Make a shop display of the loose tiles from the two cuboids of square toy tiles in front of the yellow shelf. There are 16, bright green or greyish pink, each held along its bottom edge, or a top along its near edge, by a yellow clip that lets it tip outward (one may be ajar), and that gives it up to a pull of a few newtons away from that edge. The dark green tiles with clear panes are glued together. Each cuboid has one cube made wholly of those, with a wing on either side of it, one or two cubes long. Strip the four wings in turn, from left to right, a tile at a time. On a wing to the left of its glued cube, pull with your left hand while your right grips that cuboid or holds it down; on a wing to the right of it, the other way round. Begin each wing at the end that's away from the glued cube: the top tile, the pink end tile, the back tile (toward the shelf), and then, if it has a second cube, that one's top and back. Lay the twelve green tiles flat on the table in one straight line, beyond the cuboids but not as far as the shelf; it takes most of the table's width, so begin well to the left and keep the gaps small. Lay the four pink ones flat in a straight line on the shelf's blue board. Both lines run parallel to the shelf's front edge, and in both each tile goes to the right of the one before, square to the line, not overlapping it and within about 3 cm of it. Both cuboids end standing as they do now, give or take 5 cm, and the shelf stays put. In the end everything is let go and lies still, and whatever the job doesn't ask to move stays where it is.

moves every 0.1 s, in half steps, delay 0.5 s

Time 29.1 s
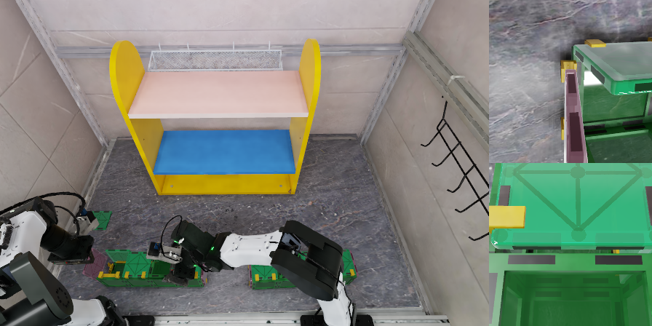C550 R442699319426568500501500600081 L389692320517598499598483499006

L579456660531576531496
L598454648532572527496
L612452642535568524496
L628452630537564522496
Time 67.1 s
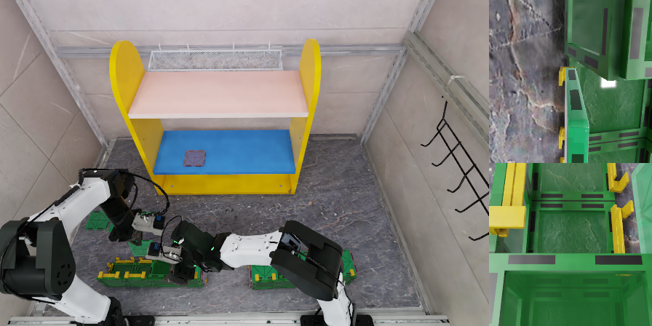C550 R442699319426567501501500600081 L421693333517596477500477403006

L507484528501490499496
L515470554503480494496
L527476584506446484496
L536498592504418471496
L546522569488400460496
L551532557478390453496
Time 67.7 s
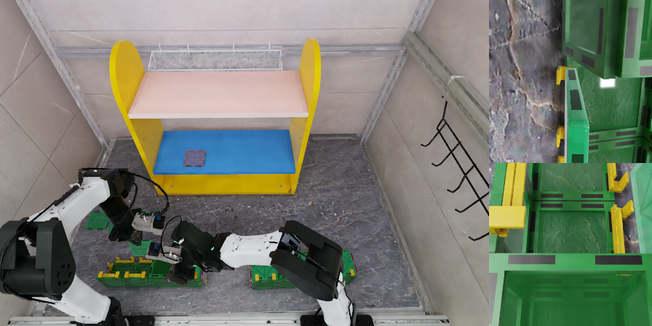C550 R442699319426567501501500600081 L421692333517596477501477403006

L556532551468388446496
L559528548462390441496
L552520555456394438496
L547516556452398437496
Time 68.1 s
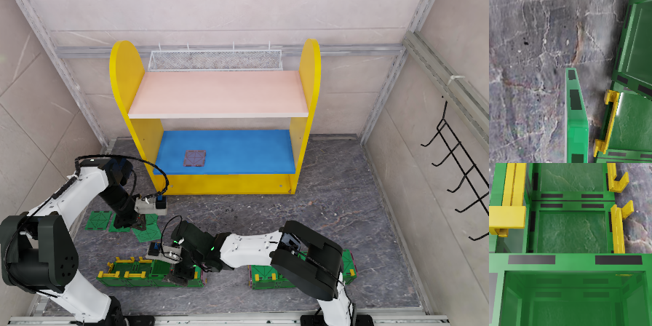C550 R442699319426567501501500600081 L424687344528595487523480405006

L537518555449404437496
L530520554447410439496
L512526565465428449496
L497530578484444461496
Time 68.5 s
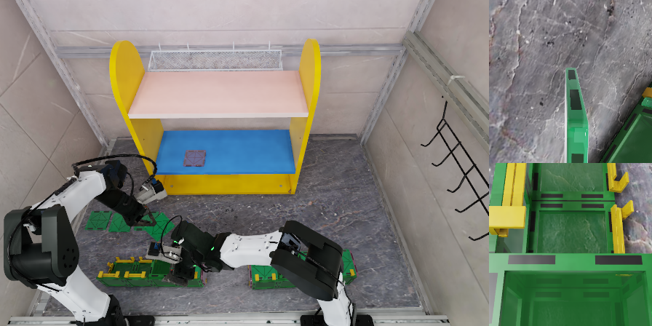C550 R442699319426567501501500600081 L430691350553585495562457434006

L489546563497464473496
L488560540500480482496
L490562518499490486496
L492558506498494490496
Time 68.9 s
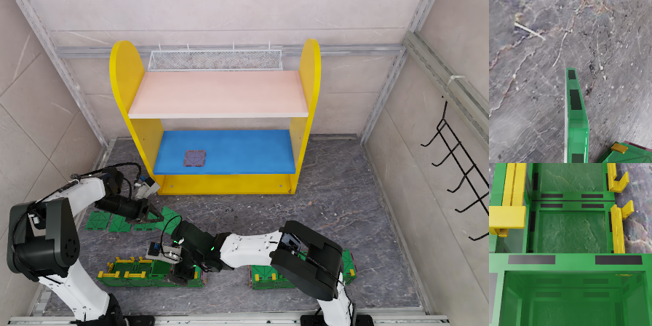C550 R442699319426567501501500600081 L434695355573568506568429481006

L497536503502496491496
L502520504504498493496
L503510506504500493496
L504510504504500493496
